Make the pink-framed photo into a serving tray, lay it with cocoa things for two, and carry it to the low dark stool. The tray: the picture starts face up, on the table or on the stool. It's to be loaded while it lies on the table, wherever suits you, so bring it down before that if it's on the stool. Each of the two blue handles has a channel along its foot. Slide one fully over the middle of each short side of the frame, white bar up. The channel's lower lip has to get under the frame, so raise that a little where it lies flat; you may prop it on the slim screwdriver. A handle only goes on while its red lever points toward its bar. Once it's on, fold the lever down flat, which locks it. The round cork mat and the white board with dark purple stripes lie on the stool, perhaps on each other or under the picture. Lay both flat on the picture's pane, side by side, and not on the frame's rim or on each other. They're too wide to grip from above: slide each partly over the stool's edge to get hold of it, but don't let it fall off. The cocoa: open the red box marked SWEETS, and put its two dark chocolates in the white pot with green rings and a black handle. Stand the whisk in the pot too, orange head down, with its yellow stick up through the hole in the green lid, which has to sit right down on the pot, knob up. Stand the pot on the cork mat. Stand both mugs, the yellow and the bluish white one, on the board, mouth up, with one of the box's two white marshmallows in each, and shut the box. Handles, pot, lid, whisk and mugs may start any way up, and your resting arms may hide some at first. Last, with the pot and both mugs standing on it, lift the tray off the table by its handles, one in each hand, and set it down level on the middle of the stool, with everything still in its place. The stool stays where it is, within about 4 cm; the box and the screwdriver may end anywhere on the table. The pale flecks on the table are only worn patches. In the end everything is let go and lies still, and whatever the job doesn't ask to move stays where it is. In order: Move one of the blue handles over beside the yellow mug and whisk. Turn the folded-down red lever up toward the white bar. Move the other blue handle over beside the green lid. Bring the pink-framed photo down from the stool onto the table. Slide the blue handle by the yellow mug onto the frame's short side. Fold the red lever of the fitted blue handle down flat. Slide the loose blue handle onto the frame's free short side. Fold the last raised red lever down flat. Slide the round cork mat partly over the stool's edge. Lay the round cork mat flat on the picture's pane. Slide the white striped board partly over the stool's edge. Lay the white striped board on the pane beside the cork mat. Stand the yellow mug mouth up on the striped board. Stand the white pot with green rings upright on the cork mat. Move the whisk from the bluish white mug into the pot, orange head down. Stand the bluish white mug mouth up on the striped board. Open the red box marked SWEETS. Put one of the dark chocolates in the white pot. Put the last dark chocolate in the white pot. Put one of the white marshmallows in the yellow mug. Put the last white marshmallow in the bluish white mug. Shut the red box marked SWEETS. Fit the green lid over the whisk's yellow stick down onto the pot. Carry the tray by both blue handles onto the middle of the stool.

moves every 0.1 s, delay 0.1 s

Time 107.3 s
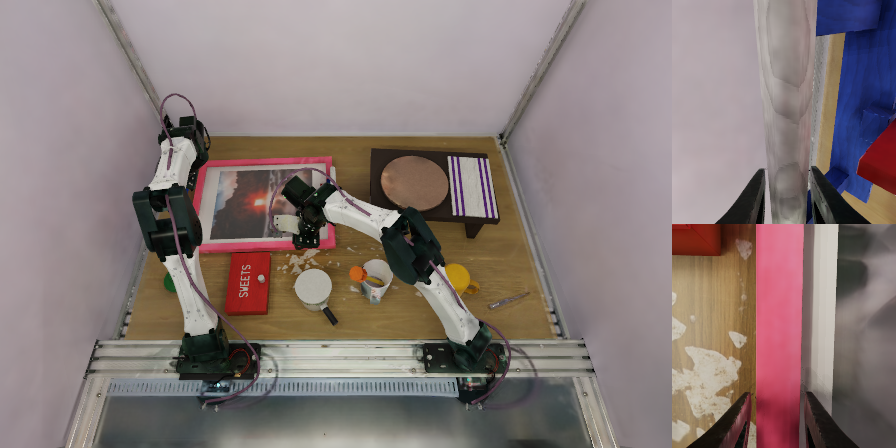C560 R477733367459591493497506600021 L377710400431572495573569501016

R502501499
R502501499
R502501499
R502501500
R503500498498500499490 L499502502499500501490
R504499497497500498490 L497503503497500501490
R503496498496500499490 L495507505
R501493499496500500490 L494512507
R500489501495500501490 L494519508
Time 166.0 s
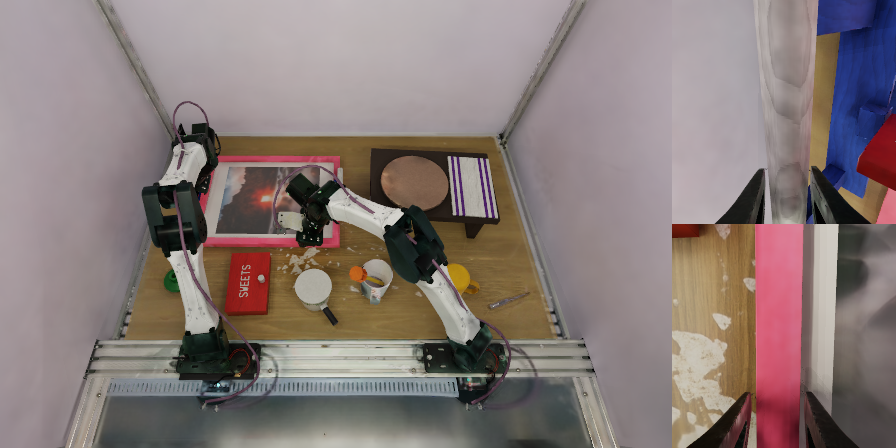C560 R480733369460591495502507600021 L383722406437578499578563499016

L492500500500499504490
R502500502 L493500500500499503490
R503501501 L494500500500499503490
R503501501 L494500500500499503490
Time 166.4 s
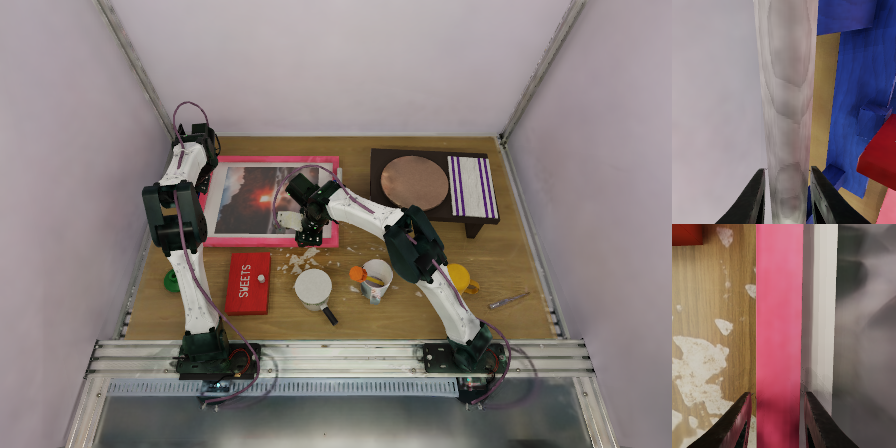C560 R479733369458591494501507600021 L383722406436577498577564499016

R504501502 L495499500
R504501502 L496500500
R504501502 L497499500
R504501502 L498500499
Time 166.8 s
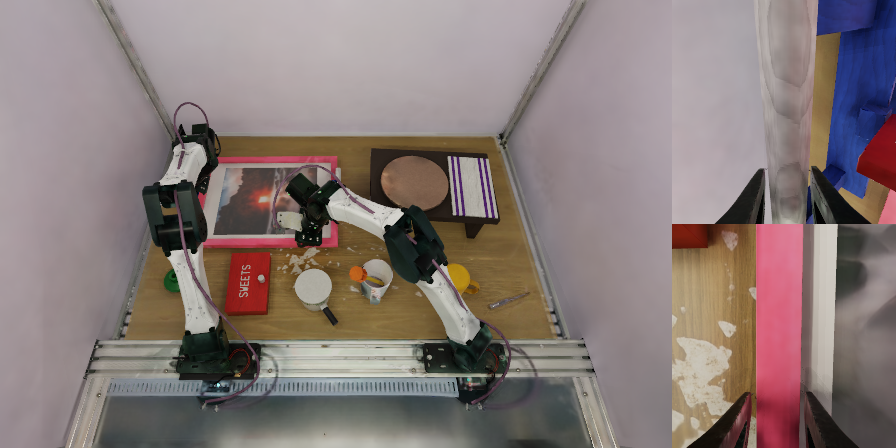C560 R479733369458590493500507600021 L382722406435576498576565499016

R504501502501501497490 L498499500
R504501502 L499499500
R504501502
R504501502
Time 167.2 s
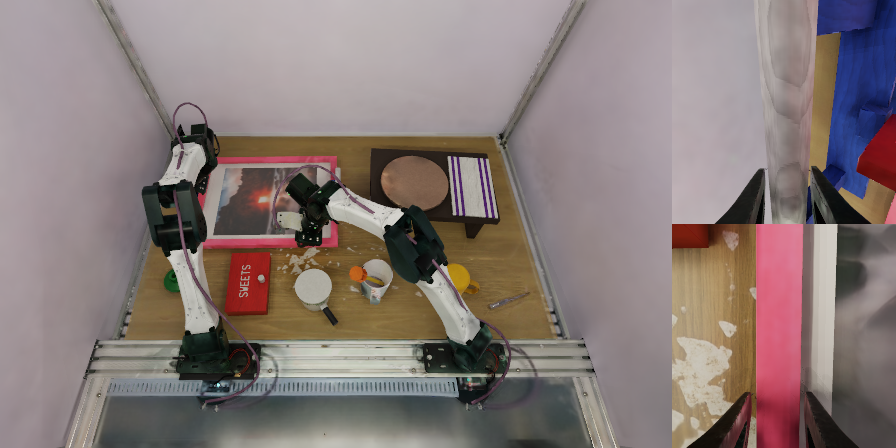C560 R479733369458590493499507600021 L381722406435576497576565499016

R504501502
R504501501
R504501501
R503501500
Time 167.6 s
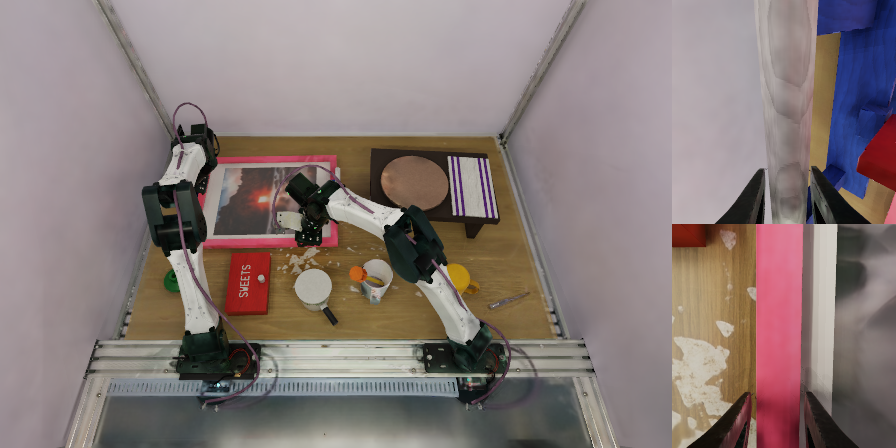C560 R479733369458591494499507600021 L381722406435576497576565499016

R503501499
R503501499
R503501499
R503501499
R503501499
R503501499
R503501499
R503501499 L501500499500500500527
R503501499 L501500500501500500527
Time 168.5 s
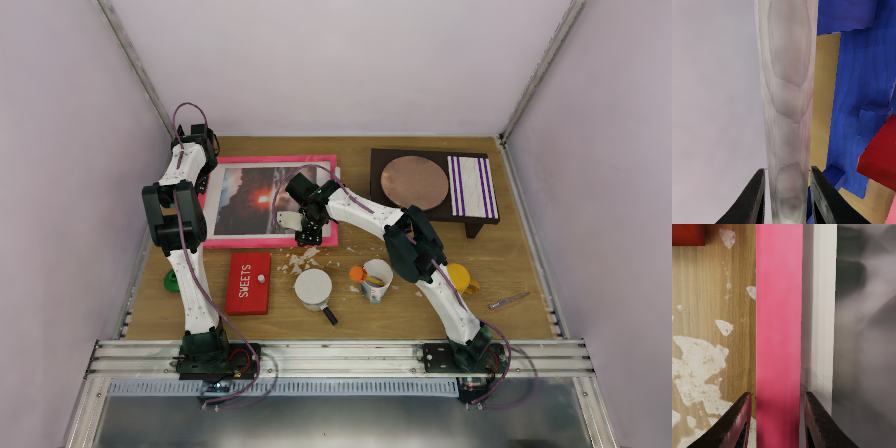C560 R479733369459591494499506600021 L381722406435576497576566499017

R503501499 L501500500501500500525
R502501499
R502501499
R502501499
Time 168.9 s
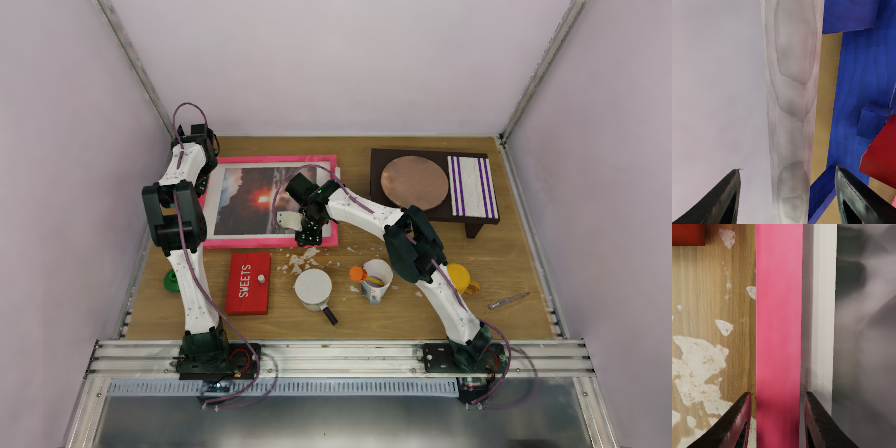C560 R479733369459591494499506600021 L381722406434576498576566500042

R503501500
R503501500 L503496497500500499500
R502501500 L505494496499499499500
R502501499 L510488493498499499500
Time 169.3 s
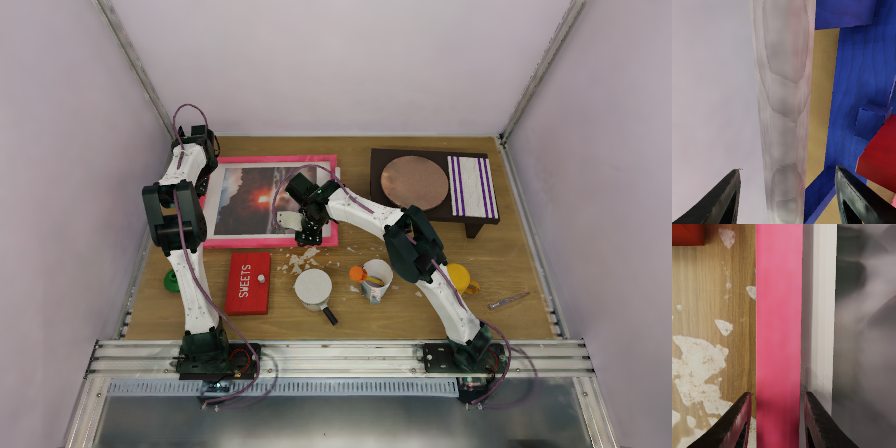C560 R479733369459591494499506600021 L381723405435576497576565500042

R502501499 L514482491497499499500
R502501499 L519470495499500500500
R502501499 L524459503
R502501499 L524458508504502499500
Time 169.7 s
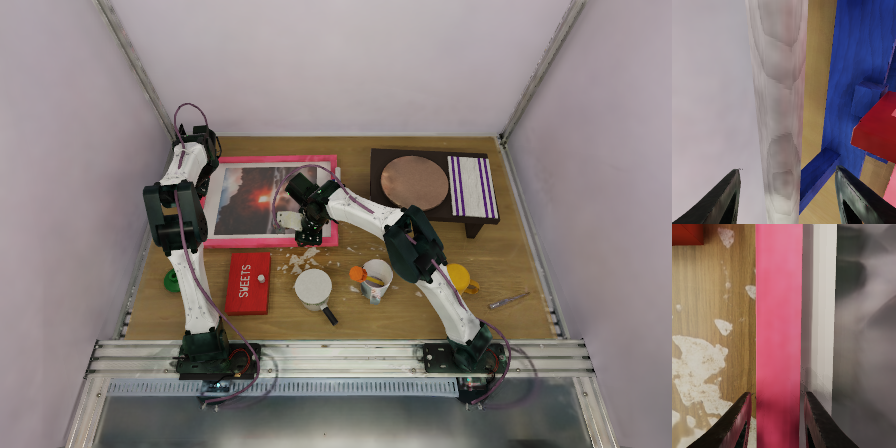C560 R479733369459591494500506600021 L383721403435576494576565499042

R502501499 L520463509505502498500
R502501499 L513478504505504493500
R501501499 L509484503506505488500
R502501499 L506479505513508480500
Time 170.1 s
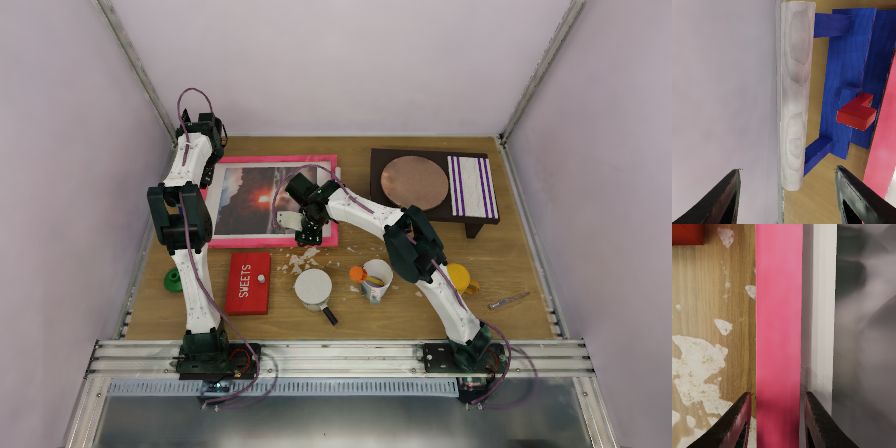C560 R479733369459591494500506600021 L389714407437578499578563501042

L504468505519511473500
L497459506527512468494
L494454511533514465494
L494468511533515465494
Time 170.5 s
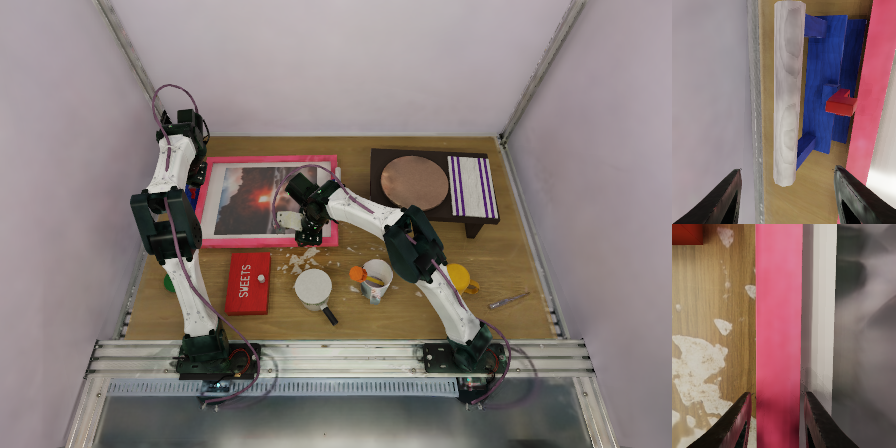C560 R479733369459591494500506600021 L388710406455589512590544505038

L497484511531516465500
L500499509526515470500
L502504508522514474500
L506496510519512482500
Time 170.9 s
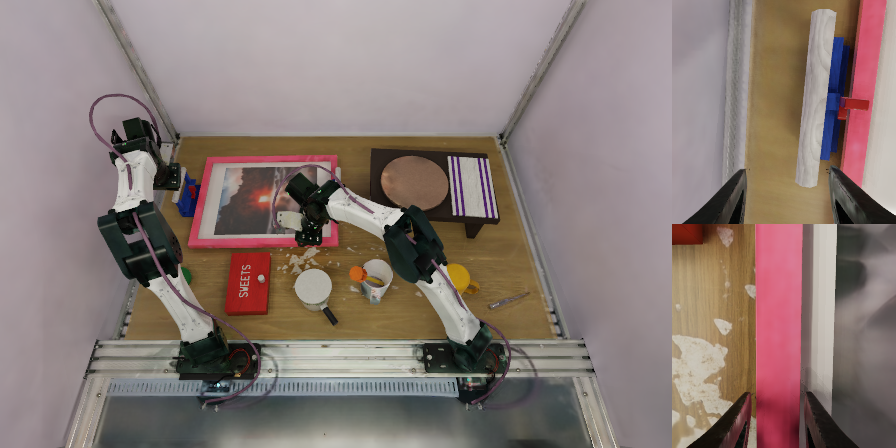C560 R479733369459591494500506600021 L381712402487593534599510509035

L508485512517511489500
L511477515515509494500
L511474513513508497500
L509474511511507499500
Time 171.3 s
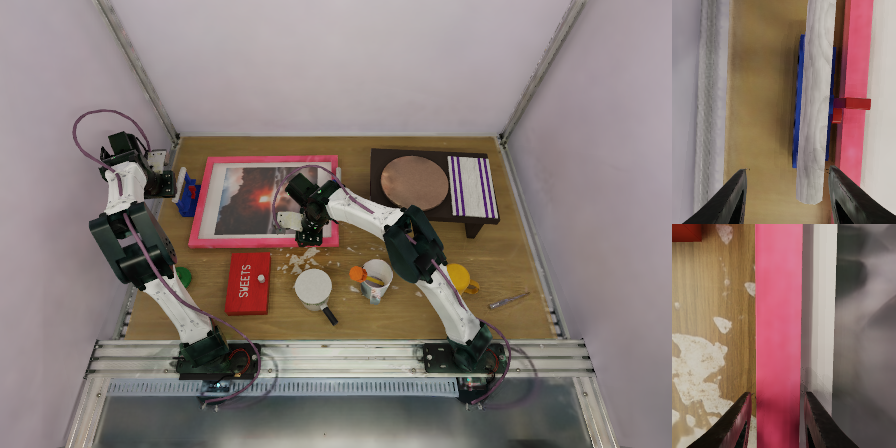C560 R480733369459591494500506600021 L381714403497592540600501506035

L507476508509506500500
L507477507508506500500
L507478507508505500500
L505479506507504500500
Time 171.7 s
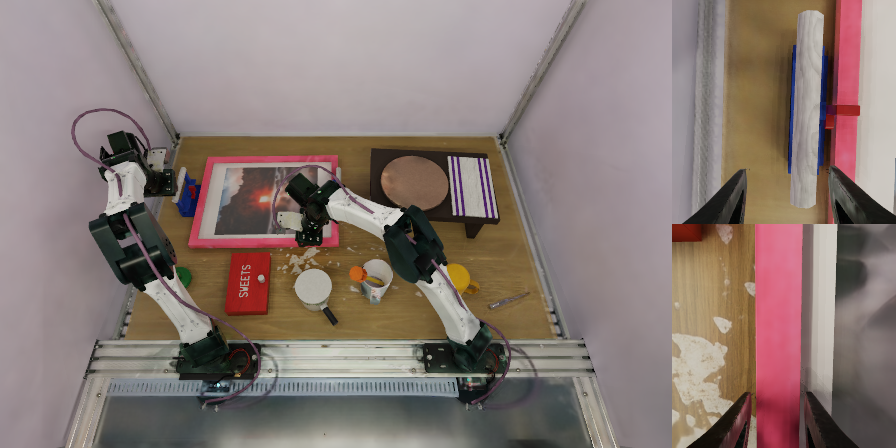C560 R480733369459591494500506600021 L382712404499590543600500504035

L503485505506503500500
L501493503503502500500
L500500502
L500503501
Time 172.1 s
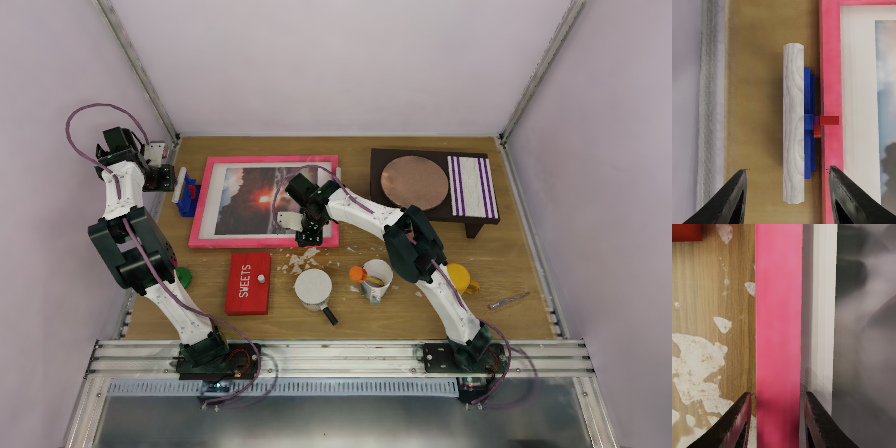C560 R480733369459591494500506600021 L384706406500587549600500500035

L499503501
L499504500
L499503500
L499503500
L499503500
L499503500
L499503500
L499503500
L498507504
L498510508
L499520513
L500528518499500501500
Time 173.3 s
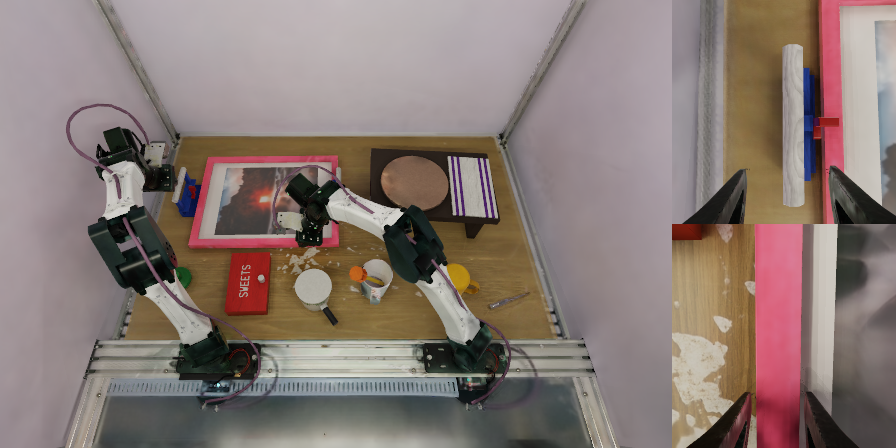C560 R480733369460591494500507600021 L384708407501588548600499500035

L501530520
L503531520499501501500
L503528517
L502527513
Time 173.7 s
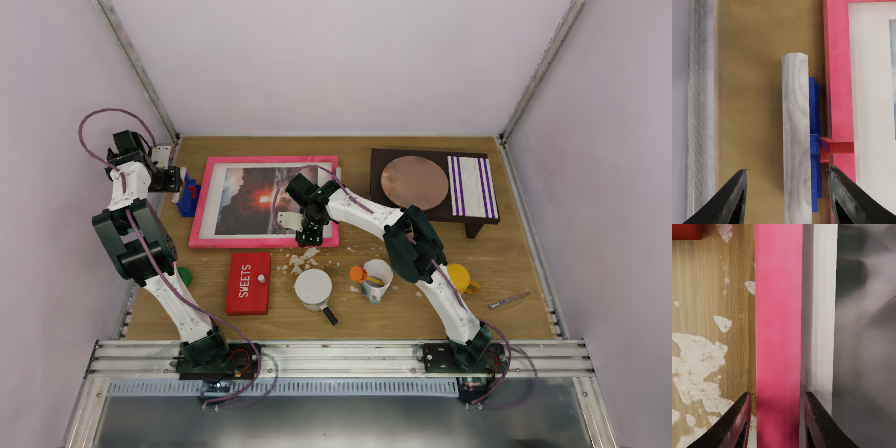C560 R480733369460591494500507600021 L384716411501588548600500498035

L501520509
L502515507499499500500
L503512504
L503511502
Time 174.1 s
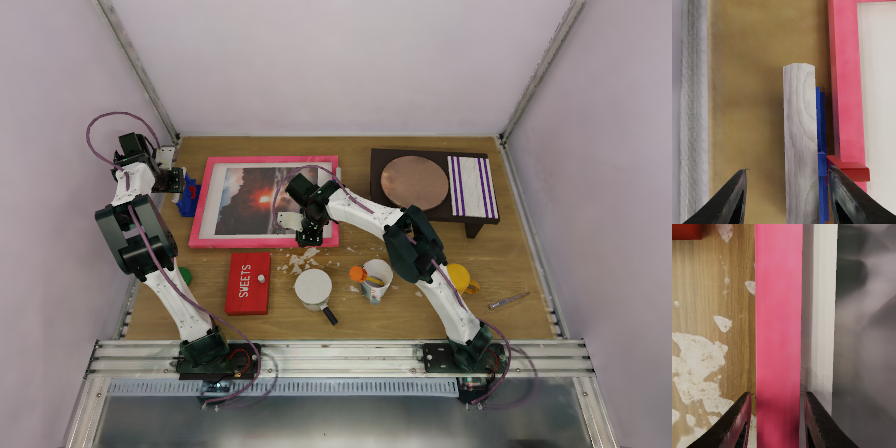C560 R480733369460591494500507600021 L383720414501587548600500498035

L503510501
L503508501
L503507501
L503507501
L503506500498499500465
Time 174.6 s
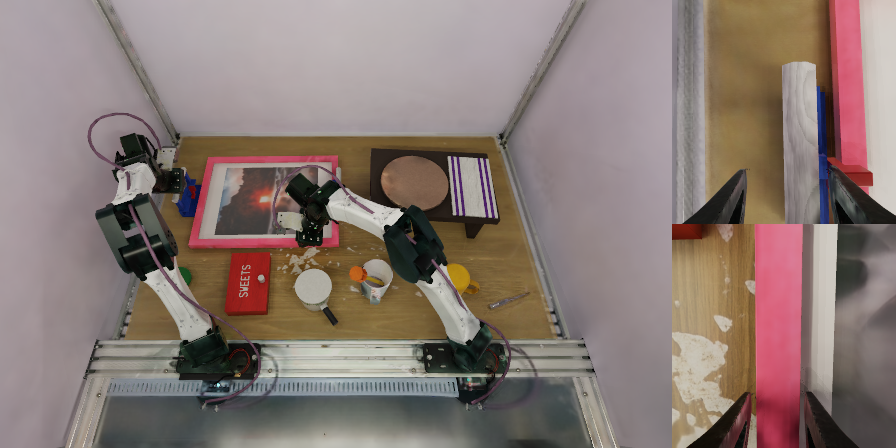C560 R480733369460591494500507600021 L384721414501588548600500498035

L502505500499499500465
L500502499499500500481
L500502499499500500485
L500502499499500500485
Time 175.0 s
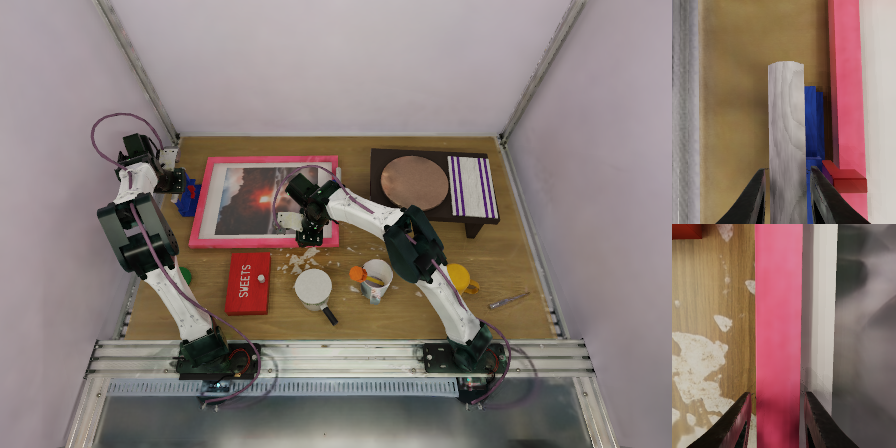C560 R480733369460591494500507600021 L384722415501588547600500498016

L500502499499500500485
L500502499
L500502499
L500502499
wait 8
R500499499499500500490 L501502496497500499490
R501499498497500500490 L501503493495500499490
R501496498496500500490 L500499495495499499490
R502493498495500500490 L498495497494499499490
R501490501495500501490 L498494498495499499490
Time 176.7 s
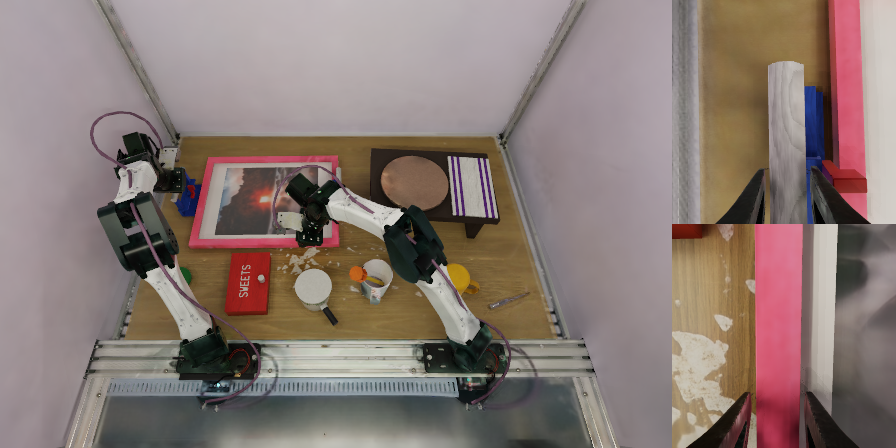C560 R480733369460591494500507600021 L384722415501589546600499498016

R500490502495500501490 L497492498496499500490
R498492504496500502490 L498493496
R497494506497500503490 L498494496
R495499507499500503490 L498494496
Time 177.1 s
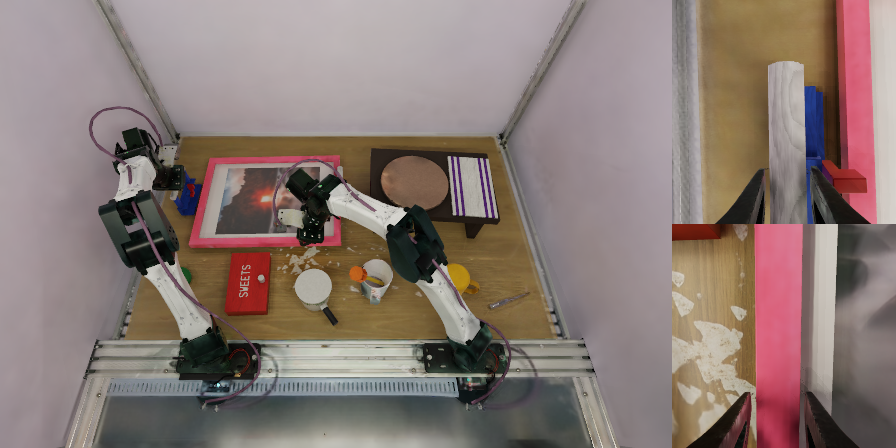C560 R481729368461592491501510599021 L384721416502590543600498498016

R493501508499500503490 L498494496
R493502508500500503490 L498494496
R493502508500500503490 L498494496
R492504508500500504490 L498494496
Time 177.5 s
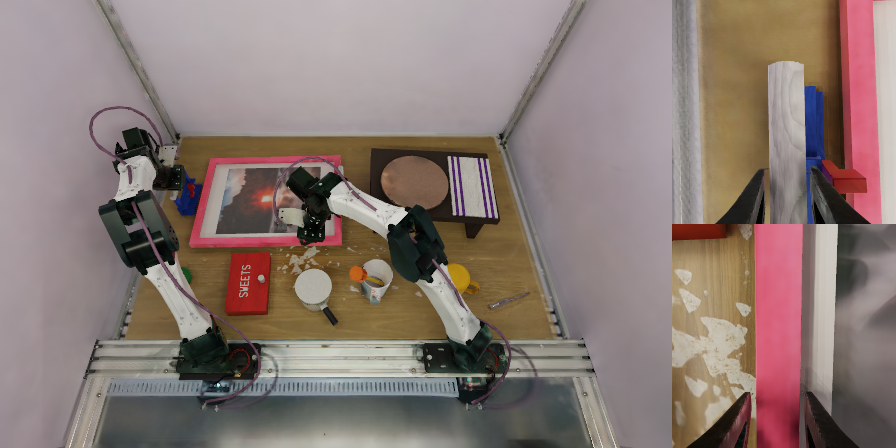C560 R482728368462592490501512599021 L384721415502591542600499499016

R492504508500500504490 L498494497
R492505508500500504490 L499494497
R492505508501500503490 L499495498
R493504507 L499495499
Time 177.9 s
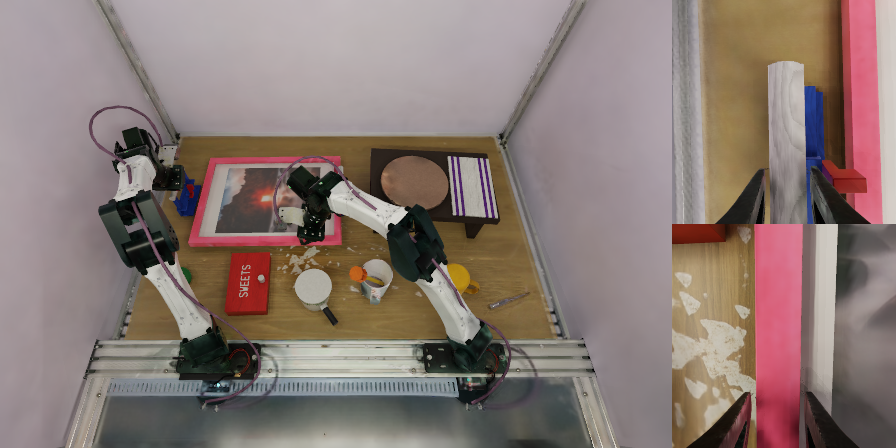C560 R481728368460591488501513599021 L384721415501591541600499499016

R495503505 L500495499
R496501503 L500495499
R498499502 L501495499
R498499501 L500495499
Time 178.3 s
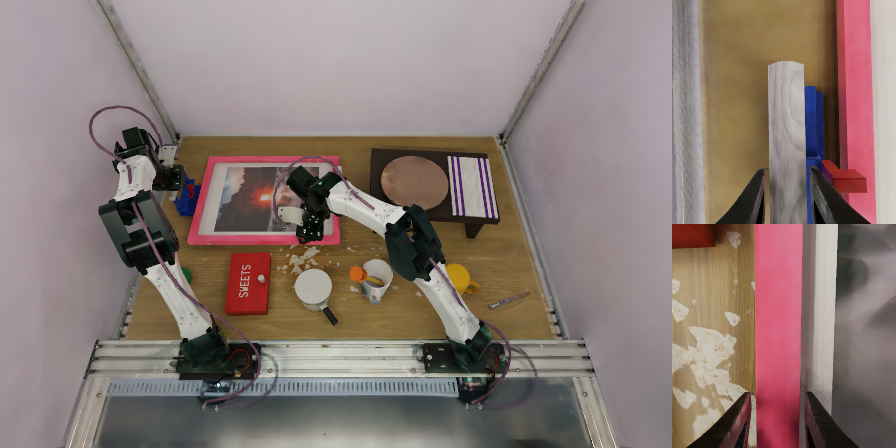C560 R480729369460591489501512599021 L384721415501591541600499499016

R498499501 L501495500
R498499501 L501495500
R498499501 L501496500
R498499501 L500496501
R498499501 L499496502
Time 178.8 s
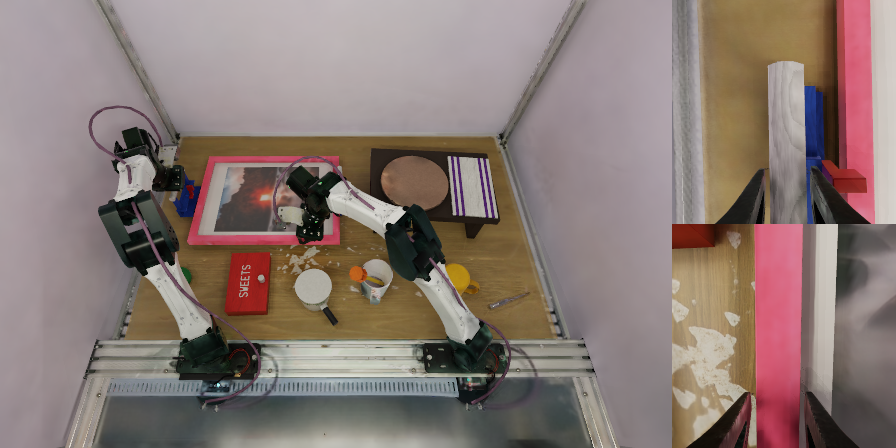C560 R480729369460591489501512599021 L384721414501592540600499499016

R498499501 L499497503
R498499501 L500497504
R498499501 L500497504
R499499501 L500493507505501501490
L500490510507501502490
L502493510507501503490
L504498510506501503490
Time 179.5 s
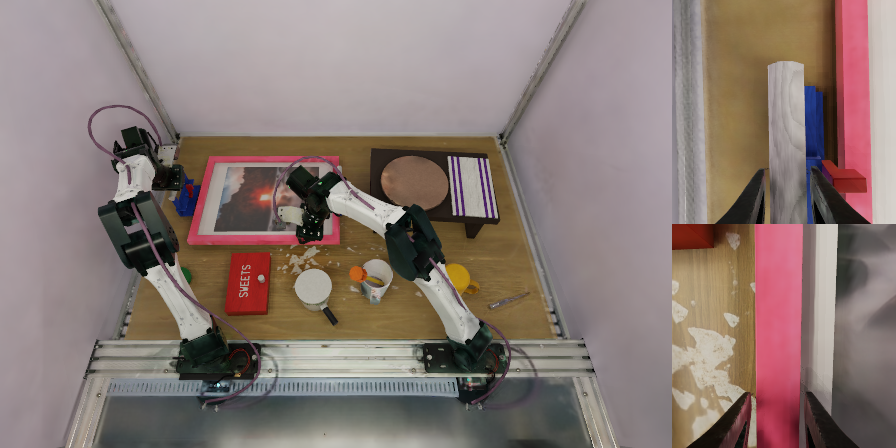C560 R480729370459591489501512599021 L384719414500591542600500499016

L507504508504501503490
L510507508502501502490
L513505507
L513502507
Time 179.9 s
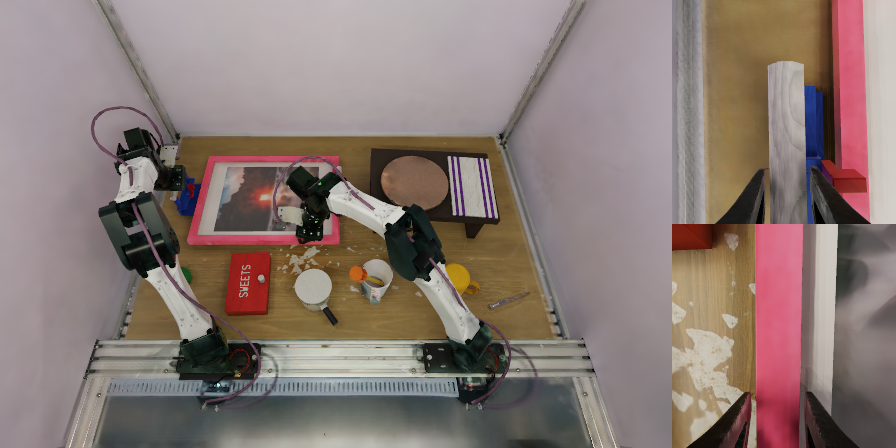C560 R480730370459591489501512599021 L386720415499590543600501499016

L512501506
L511500505
R501498499499500500490 L510500505
R502498497498500499490 L510500506
